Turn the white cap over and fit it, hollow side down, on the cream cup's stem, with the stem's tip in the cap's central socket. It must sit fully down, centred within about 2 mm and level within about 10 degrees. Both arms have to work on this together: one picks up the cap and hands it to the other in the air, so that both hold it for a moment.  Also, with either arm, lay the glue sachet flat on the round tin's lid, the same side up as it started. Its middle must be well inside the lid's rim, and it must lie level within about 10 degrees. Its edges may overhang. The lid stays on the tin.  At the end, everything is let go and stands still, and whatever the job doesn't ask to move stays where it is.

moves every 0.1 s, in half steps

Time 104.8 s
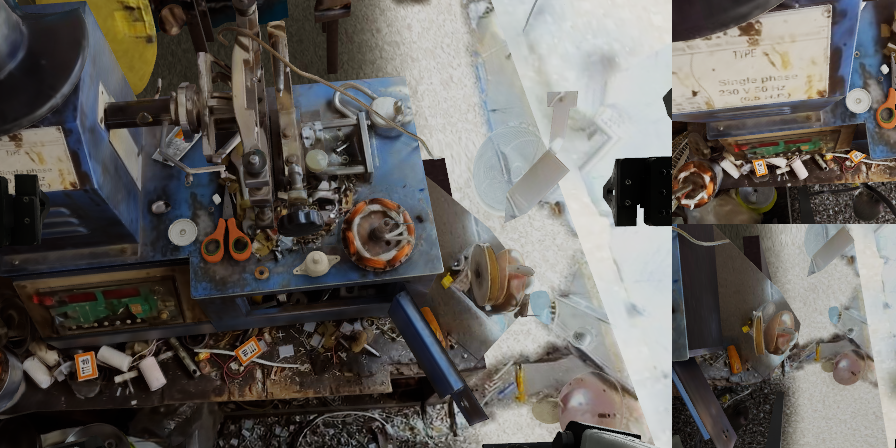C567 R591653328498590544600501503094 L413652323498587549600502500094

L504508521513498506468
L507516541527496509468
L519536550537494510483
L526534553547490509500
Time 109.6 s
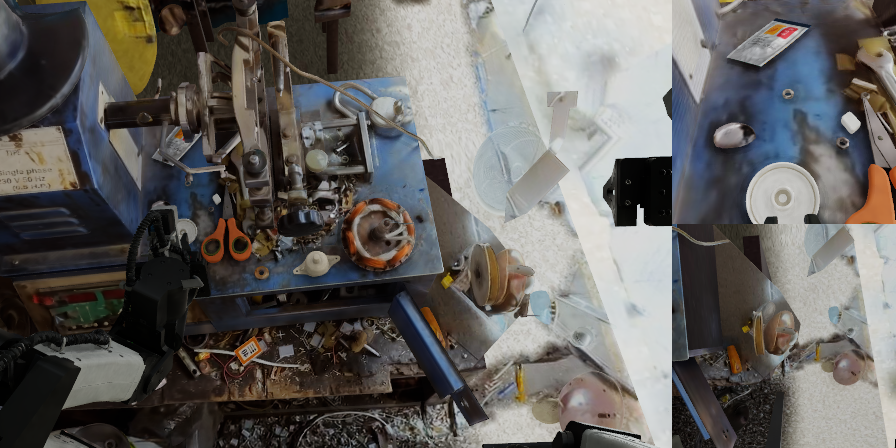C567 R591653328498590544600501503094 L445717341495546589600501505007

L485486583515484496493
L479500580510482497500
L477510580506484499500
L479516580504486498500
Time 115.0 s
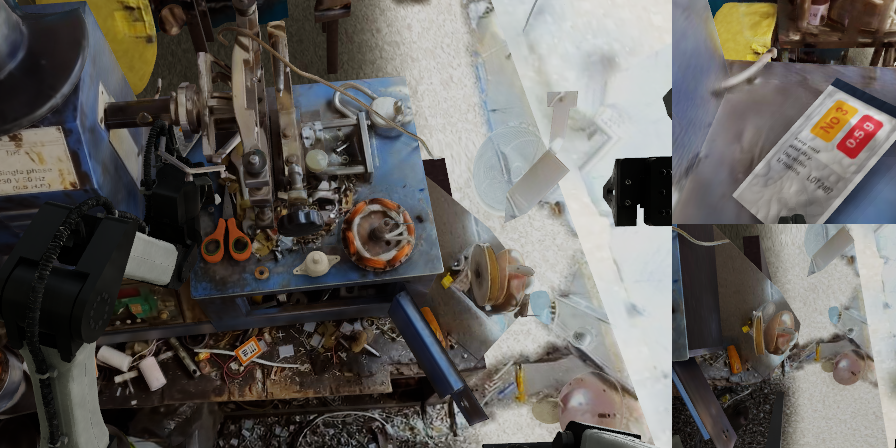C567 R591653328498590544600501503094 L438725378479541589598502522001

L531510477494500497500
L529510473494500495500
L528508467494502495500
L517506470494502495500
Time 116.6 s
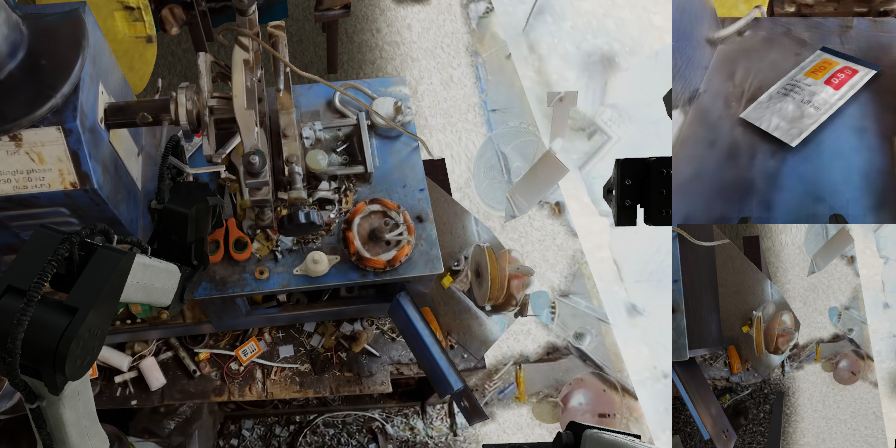C567 R591653328498590544600501503094 L443726366481549585598504520034

L501468472508496497500
L500468478511496495527
L500466482511496495527
L502466484511496493515
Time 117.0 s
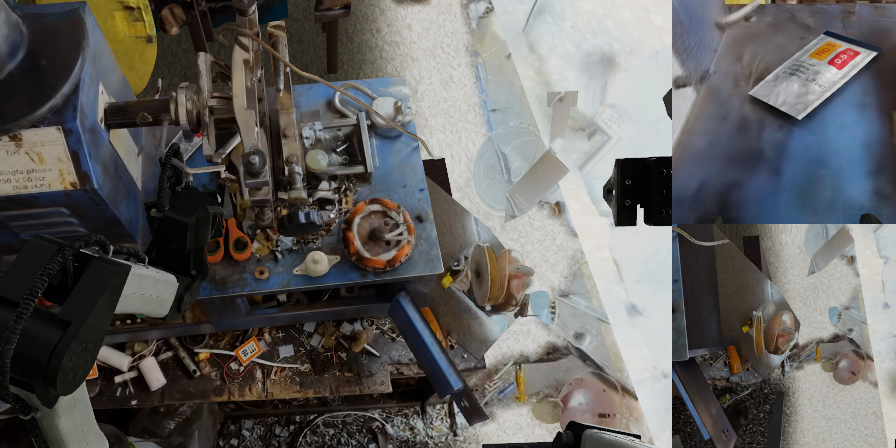C567 R591653328498590544600501503094 L443725362481551584598504520061

L506464485513498493500
L506462485513500493500
L505462491513500493500
L504462498515498496500
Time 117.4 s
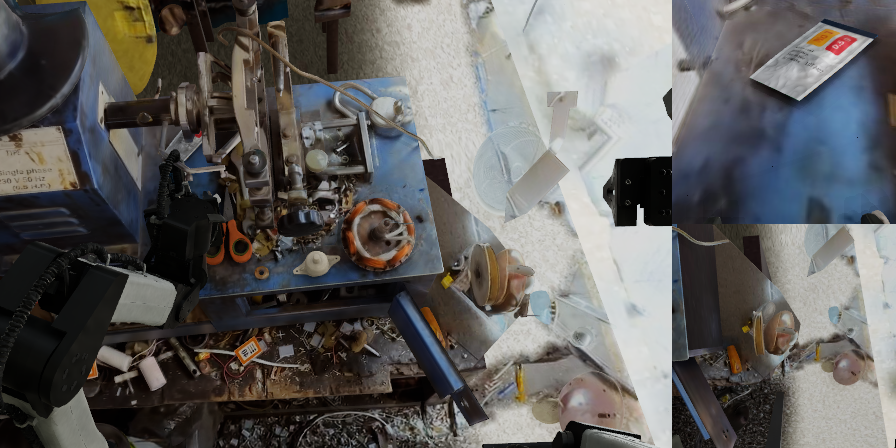C567 R591653328498590544600501503094 L443726359481552584598504519061

L504462504515498496500
L504462504515498496500
L504462504515498494500
L504462504515498496500
L503462508515498496500
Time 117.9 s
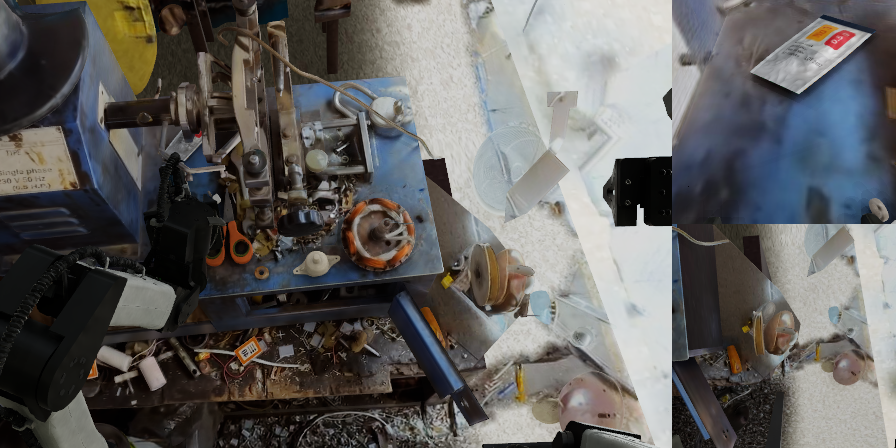C567 R591653328498590544600501503094 L443725358482552583598504519061

L503464512515498496500
L500464516515496496500
L500468514515496496500
L500474514513496495500
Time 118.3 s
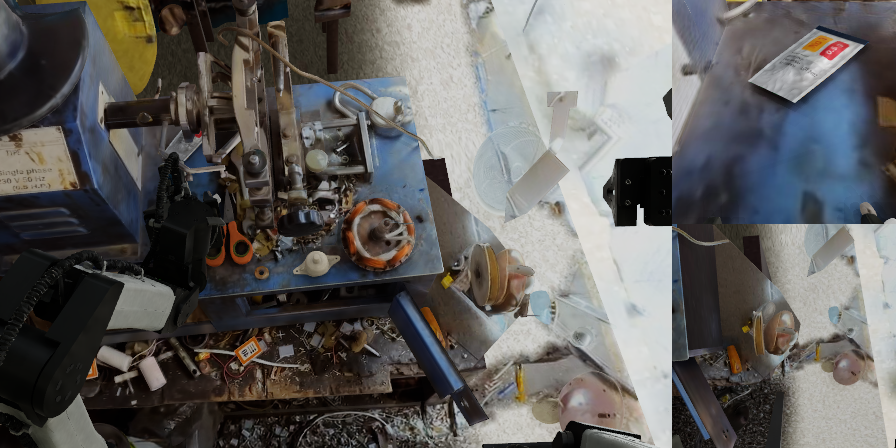C567 R591653328498590544600501503094 L444724358483551584598503518061

L499480512510496497500
L499484508508496497500
L497488506506498499500
L500492504
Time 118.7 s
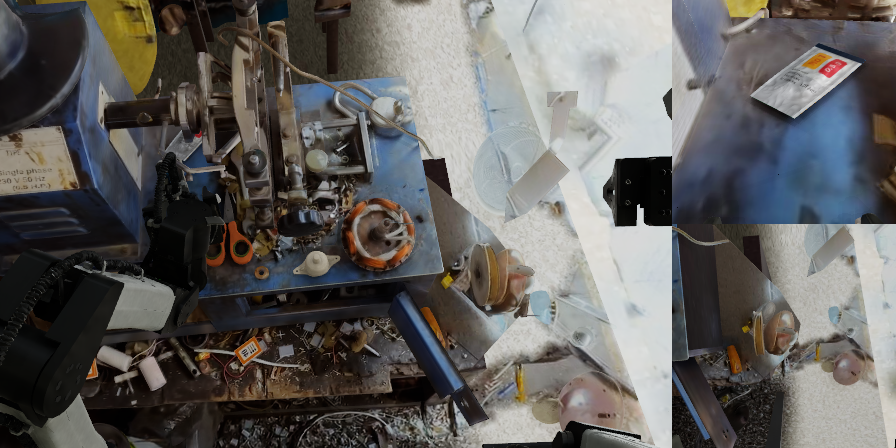C567 R591653328498590544600501503094 L444721360482547586598501520061

L500496502
hold
hold
hold
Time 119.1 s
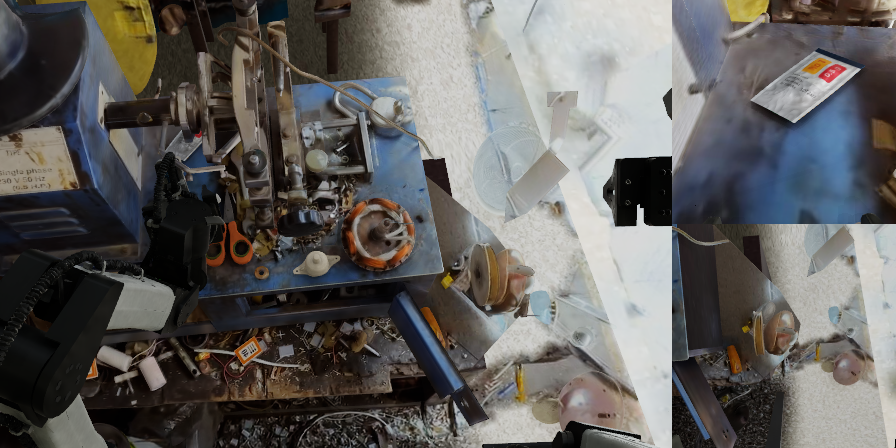C567 R591653328498590544600501503094 L444721360482547587598500520061

L510494521507514495512
L519486542513526489512
L516498558513532493507
L505516565508532499500
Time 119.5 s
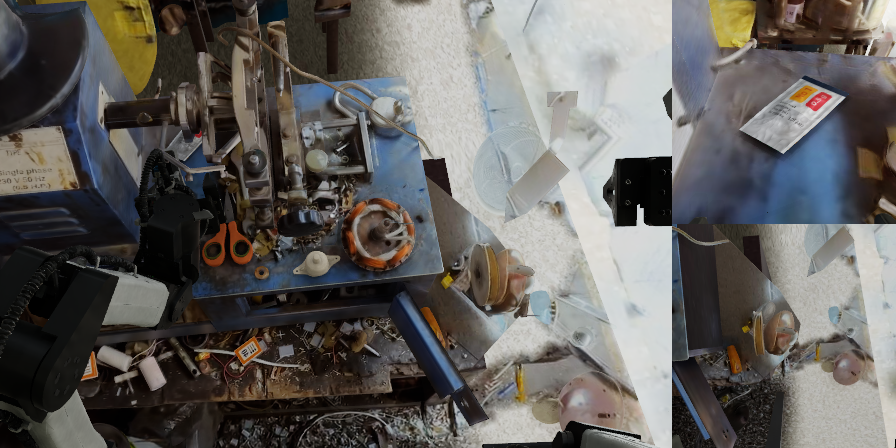C567 R591653328498590544600501503094 L443718365489541590599496514073

L499540564499528506500
L497548562497526508500
L500542558497522508500
L502538557497518506500
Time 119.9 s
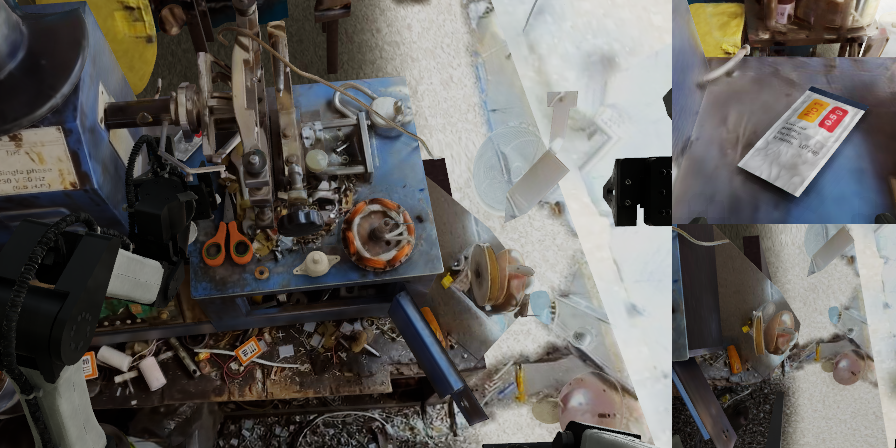C567 R591653328498590544600501503094 L440723373493541591600498508073

L508528539498516504500
L506532535496514504500
L503538528492510503500
L501542526490510503500
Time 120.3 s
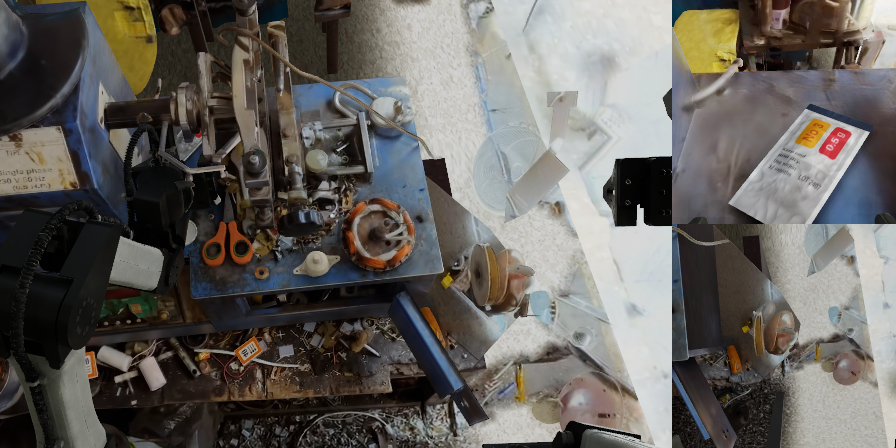C567 R591653328498590544600501503094 L440723378495540592600499506073

L501538524490508503500
L502538520490508503500
L504538519490508503500
L502540516490508503500
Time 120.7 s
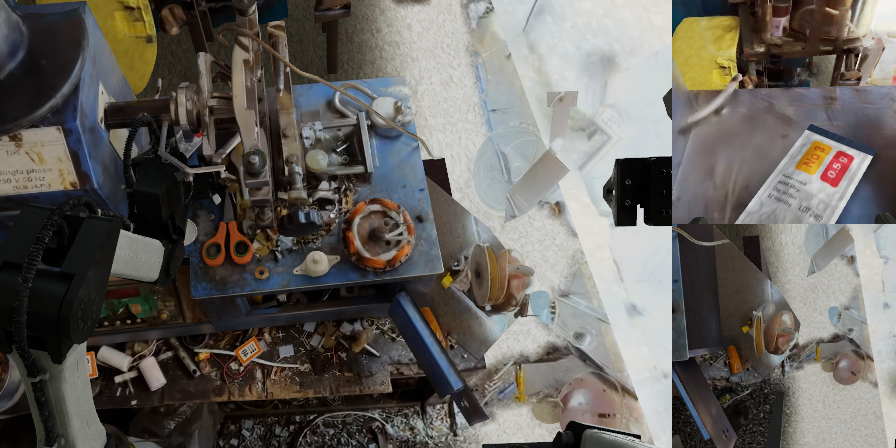C567 R591653328498590544600501503094 L440722382495538592600499506073

L502546516490508503500
L500550518490508503500
L500550514488508503500
L503546508488508503500
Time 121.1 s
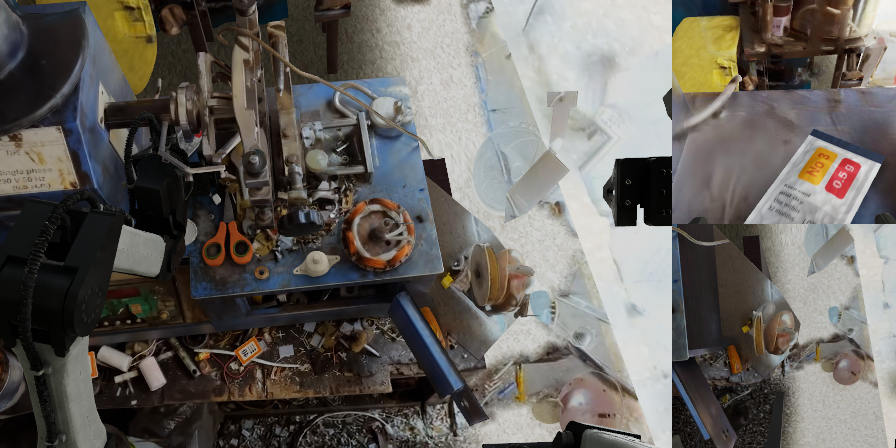C567 R591653328498590544600501503094 L440723384494538592600499506073

L504540504490508503500
L504540504490508503500
L504542502490508503500
L506542503490508501500
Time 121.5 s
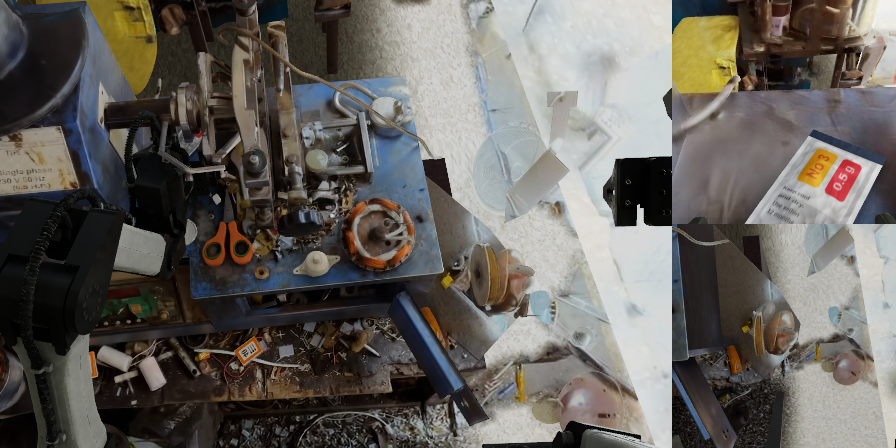C567 R591653328498590544600501503094 L440724384495539592600500505073

L504536500490506501500
L502522500492504501500
L502518498494504499500
L500518496494502499500
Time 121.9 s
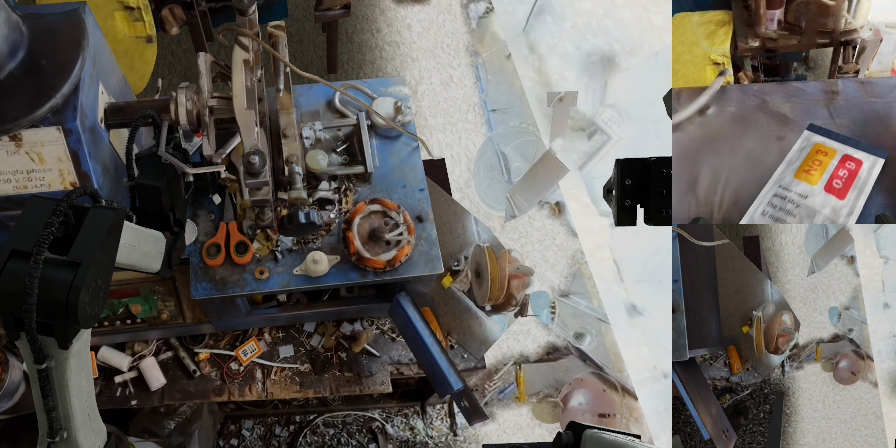C567 R591653328498590544600501503094 L440726385497540592600500503073

L501516494
L501516494
L499516494
L499516494
L499514494
L499514494
L515512492494512497495
L529508491494524495495
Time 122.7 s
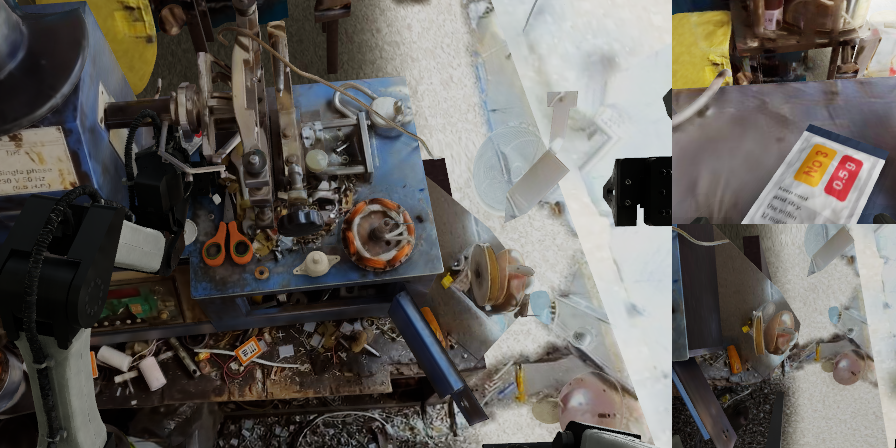C567 R591653328498590544600501503094 L440726385498540592600500502071

L533508490494530495493
L540508488494532497494
L538508486494532497493
L540508484494532497493
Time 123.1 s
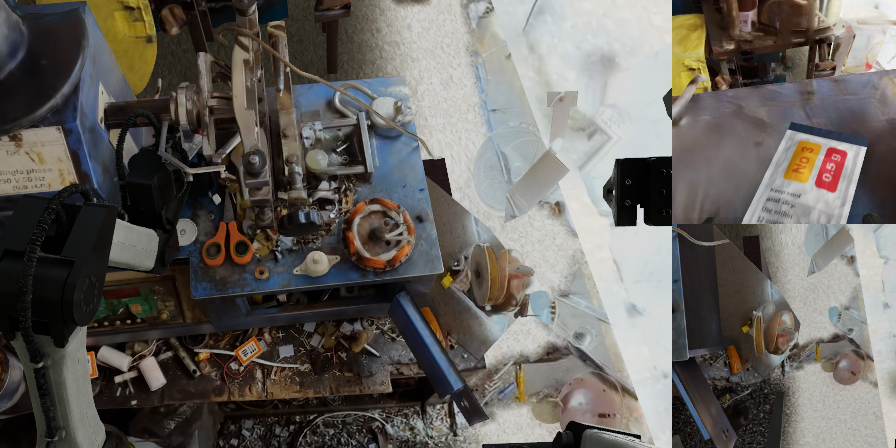C567 R591653328498590544600501503094 L442726385509540591600499490061

L528508487496526502493
L517508488496520504493
L515508488496514504494
L515508488496510502500
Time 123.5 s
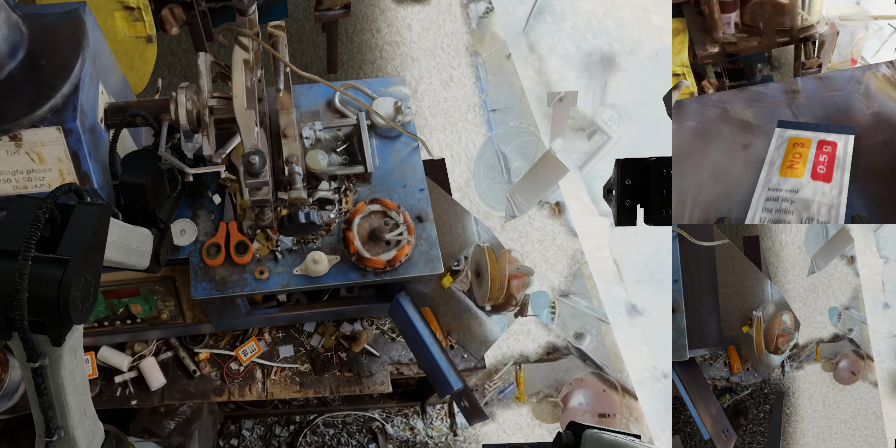C567 R591653328498590544600501503094 L443726385515540590599500484052

L515508488496508502493
L515508490496506500495
L515508490494506499493
L513508489496506500493
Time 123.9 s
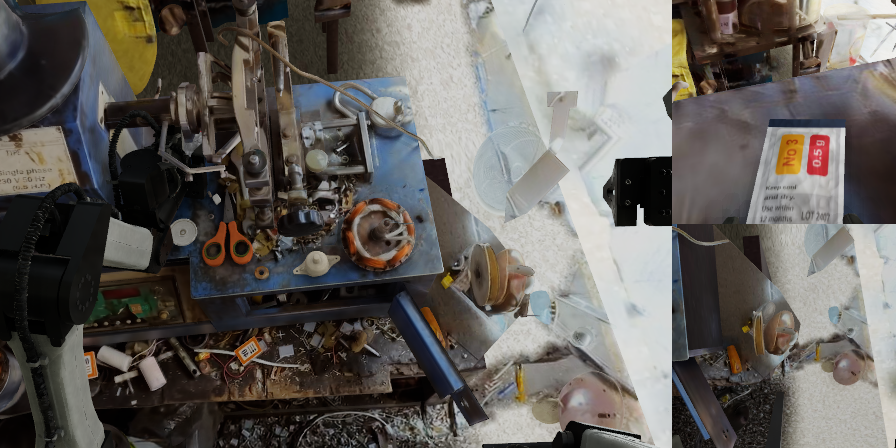C567 R591653328498590544600501503094 L443726385516540590598501483045

L509508489496504500493
L509508489496504500493
L509508491496504500495
L507506491496504500495
